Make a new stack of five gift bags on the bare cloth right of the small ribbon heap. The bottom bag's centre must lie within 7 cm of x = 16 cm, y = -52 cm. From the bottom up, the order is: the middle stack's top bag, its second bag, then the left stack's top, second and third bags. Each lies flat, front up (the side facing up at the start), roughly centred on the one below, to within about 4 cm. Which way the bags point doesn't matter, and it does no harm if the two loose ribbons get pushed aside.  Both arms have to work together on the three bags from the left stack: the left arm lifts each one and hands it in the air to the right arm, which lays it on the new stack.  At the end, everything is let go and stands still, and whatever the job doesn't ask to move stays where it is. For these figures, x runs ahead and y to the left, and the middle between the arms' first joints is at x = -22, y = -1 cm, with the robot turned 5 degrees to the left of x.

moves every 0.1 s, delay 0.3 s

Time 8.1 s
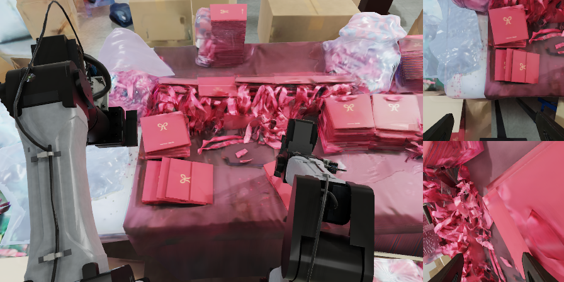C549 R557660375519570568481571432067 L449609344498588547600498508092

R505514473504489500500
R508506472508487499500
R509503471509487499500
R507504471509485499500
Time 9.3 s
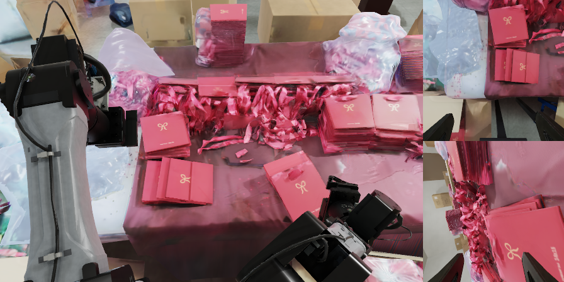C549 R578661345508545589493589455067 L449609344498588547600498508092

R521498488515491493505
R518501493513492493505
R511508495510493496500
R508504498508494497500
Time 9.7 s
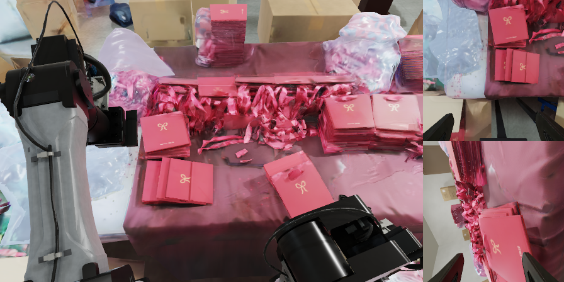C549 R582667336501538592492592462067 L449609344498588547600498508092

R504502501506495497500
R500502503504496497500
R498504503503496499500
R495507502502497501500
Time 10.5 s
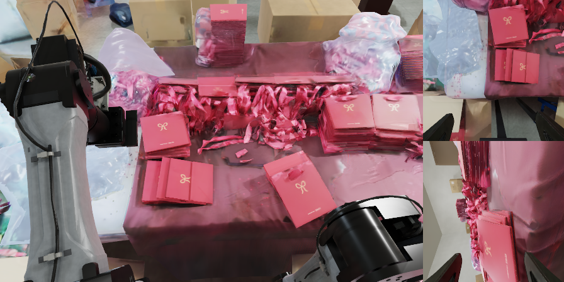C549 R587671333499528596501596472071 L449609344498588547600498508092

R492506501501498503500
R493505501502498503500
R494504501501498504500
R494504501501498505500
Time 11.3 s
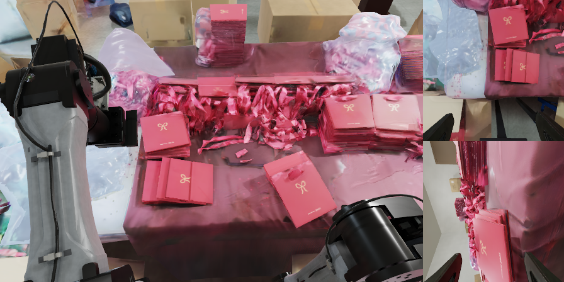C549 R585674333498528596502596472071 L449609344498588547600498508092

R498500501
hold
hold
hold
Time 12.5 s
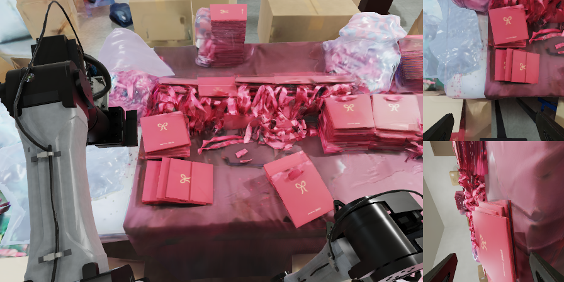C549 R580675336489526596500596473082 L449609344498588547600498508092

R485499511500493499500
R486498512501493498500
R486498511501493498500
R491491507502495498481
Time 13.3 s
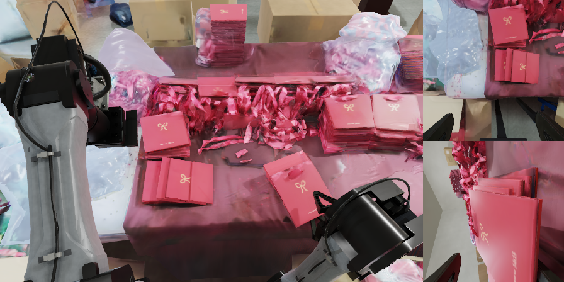C549 R570674343474526593505597475069 L449609344498588547600498508092

R500479502505499498482
R499479503505500498474
R499479503505500498482
R500482503503500500480
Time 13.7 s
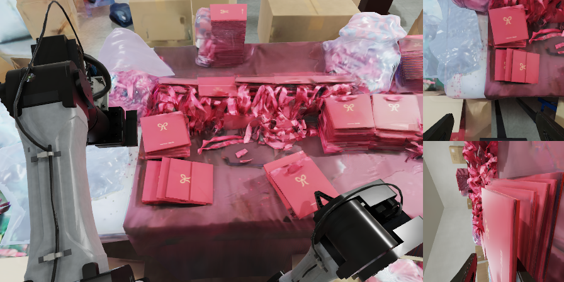C549 R570668344474522594508597479034 L449609344498588547600498508092

R503485502501500501488
R506482503501500498500
R511477505503500495500
R526462512502507493500
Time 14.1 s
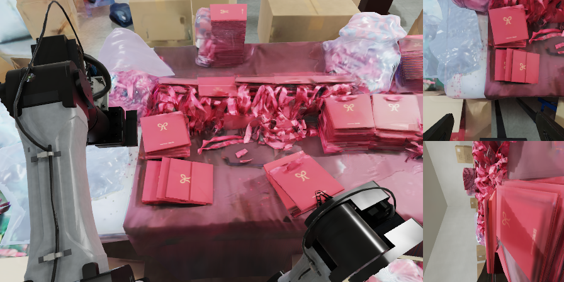C549 R570664345473519595509598483002 L449609344498588547600498508092

R536451516498514495500
R545454517496520498499
R552463516496524498499
R542478511496520500499
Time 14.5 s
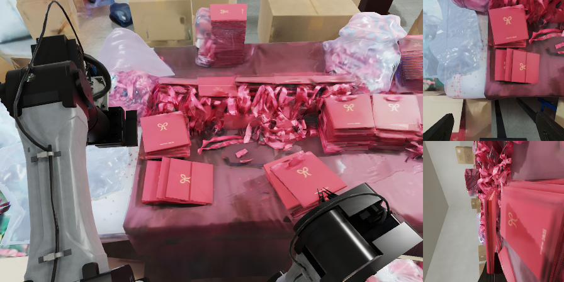C549 R571658346475519595508598483002 L449609344498588547600498508092

R543491510495521501499
R548498510495522501499
R543498509496519500499
R547499509496521501499
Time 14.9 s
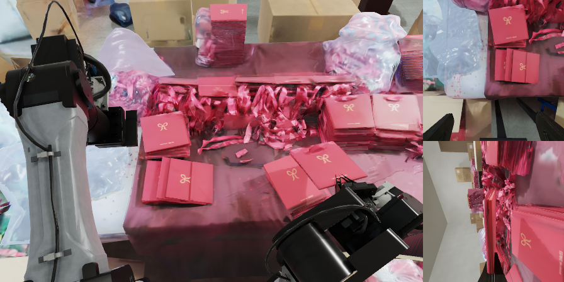C549 R581651350490523597503597477002 L449609344498588547600498508092

R551496509496522499499
R559494511496525498499
R562495510496527498499
R562496509495528498499
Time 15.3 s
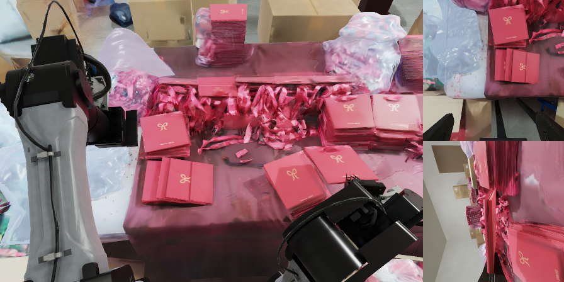C549 R591654352505528596495596472002 L449609344498588547600498508092

R562496507495529499499
R563496506495529498499
R563497505494529499499
R561497504494529499499
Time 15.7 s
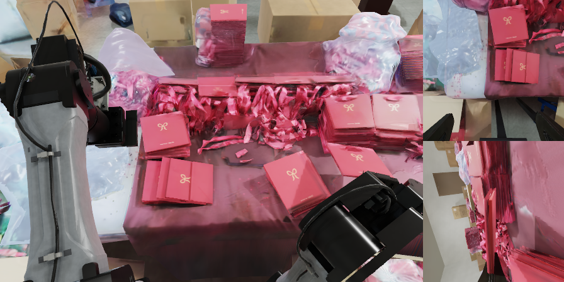C549 R603656355521533592488594469002 L449609344498588547600498508092

R556495503495527498499
R548492501497523497499
R535498498497518497499
R525503496498513498499
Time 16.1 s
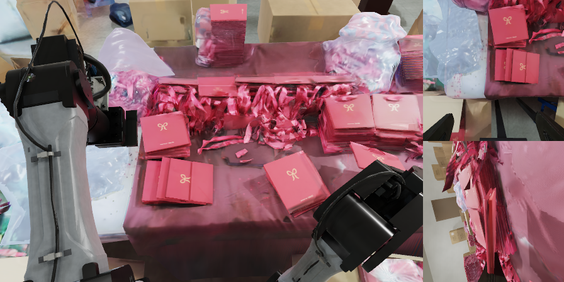C549 R619659359542541581477591466002 L449609344498588547600498508092

R518505496498510498499
R516502497499508497499
R514500498499506496499
R513501498499506497499
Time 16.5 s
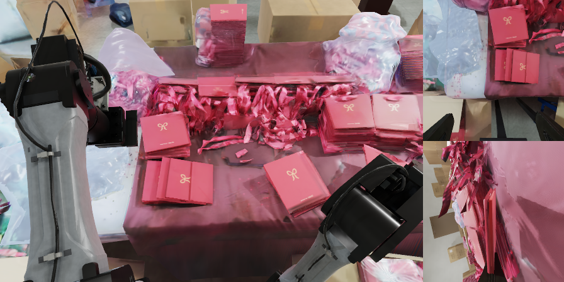C549 R625662359551545573472589465002 L449609344498588547600498508092

R512502497499506497499
R511502497499505497499
R510503497499505498499
R509502497499505498499
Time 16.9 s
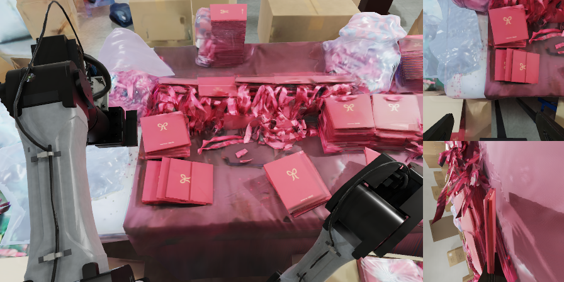C549 R626665359553545571471589465002 L449609344498588547600498508092

R509500496499505498499
R508498496499505498499
R508498496499505498499
R508498496499504498499
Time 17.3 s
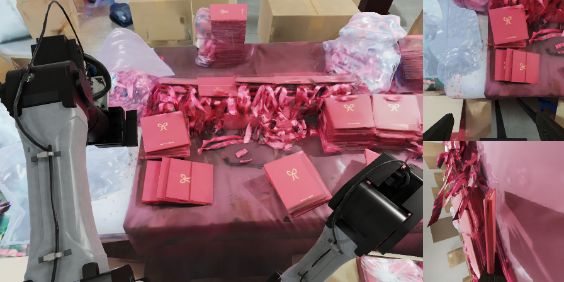C549 R627667359554545571470589466002 L449609344498588547600498508092

R508497496499504498499
R507498497499504498499
R506497498499503498499
R504497499
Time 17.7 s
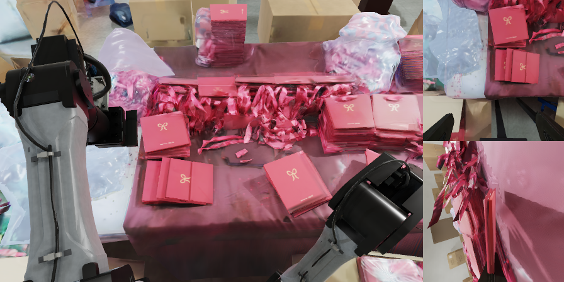C549 R627667359555545570470589466002 L449609344498588547600498508092

R503497501
R502497501
R501497502
R501497502
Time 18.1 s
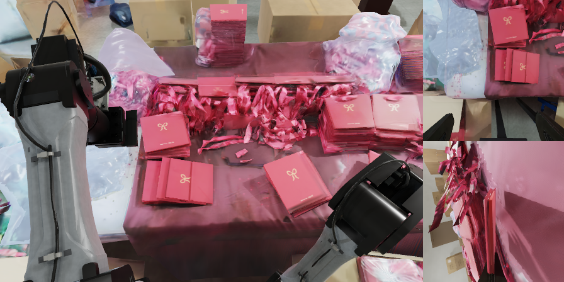C549 R629667358558546568470589466002 L449609344498588547600498508092

R501497502
R501497502
R501497502
R501498501
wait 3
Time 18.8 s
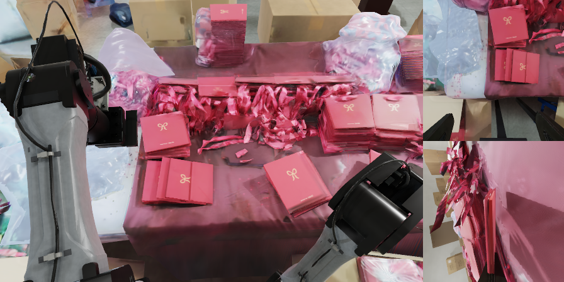C549 R629666358558545568470589466002 L449609344498588547600498508092

R496514498499499502514
R492529495498499503505
R488539492497499504500
R486540488497499505500
R486535485497499505506
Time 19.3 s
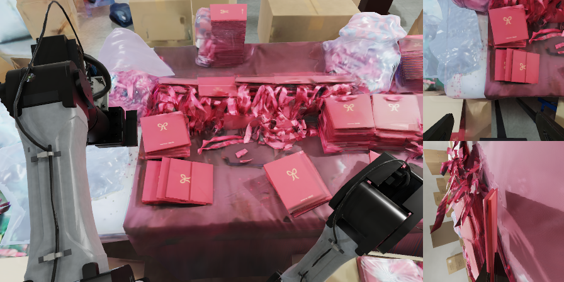C549 R630667358558544568471590466006 L449609344498588547600498508092

R487532486497499505512
R487533487497499505510
R488531489497499504509
R489530489497499504506
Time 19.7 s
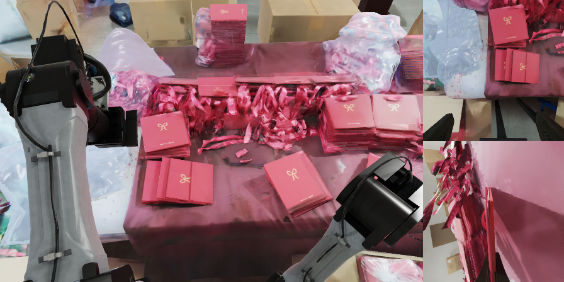C549 R628674358558544568471590466008 L449609344498588547600498508092

R486515485498499503505
R483500481499499502500
R480489476499500501505
R481477474
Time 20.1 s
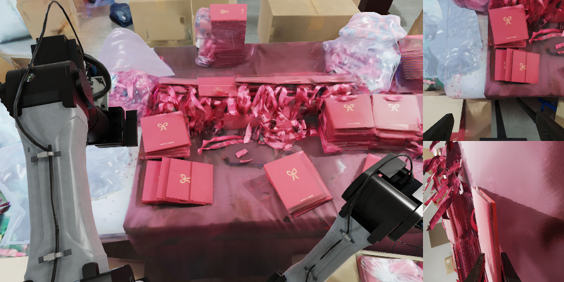C549 R627680357557546568470589465020 L449609344498588547600498508092

R482461477501500499508
R481453479500499500507
R474455492499497499505
R468464502499495499500
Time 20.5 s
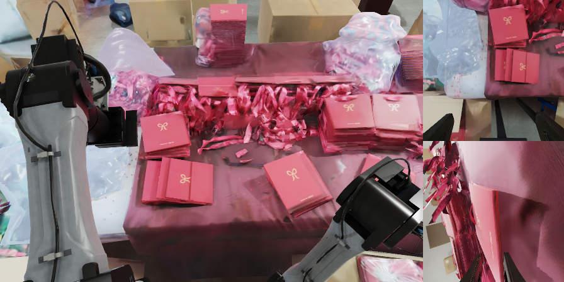C549 R622677352557548567468588464027 L449609344498588547600498508092

R464483505497494501500
R460493510495493502500
R460496511495494501500
R463496511495495501500
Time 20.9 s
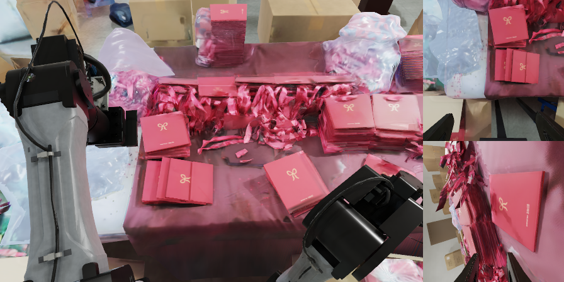C549 R615662351554548569470588463033 L449609344498588547600498508092

R467493512496496500500
R470489514497496500500
R472483517499496499500
R471480519499496499500
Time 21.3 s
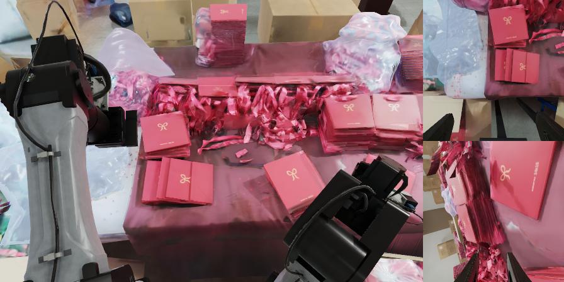C549 R603660358546552572472585456033 L449609344498588547600498508092

R470480519499497499500
R471483517499497500500
R471487516498497501500
R470490516498497502500
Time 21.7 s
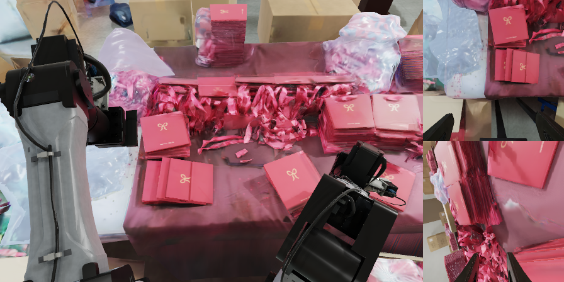C549 R591658365538557573475582448033 L449609344498588547600498508092

R471490516498497502500
R470492516497498502500
R469494517496498502500
R471497517496498502500
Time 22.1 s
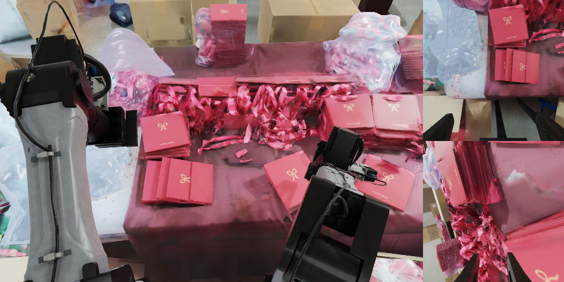C549 R580657370531561573478579443033 L449609344498588547600498508092

R472500517496498502500
R471500517495497502500
R474499516496498502500
R477503521498499501500
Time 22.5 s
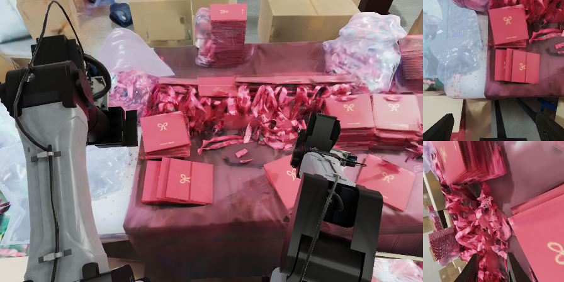C549 R566655378523565572482576437033 L449609344498588547600498508092

R479508524499500501500
R486510517
R492515516
R497517517501504500500
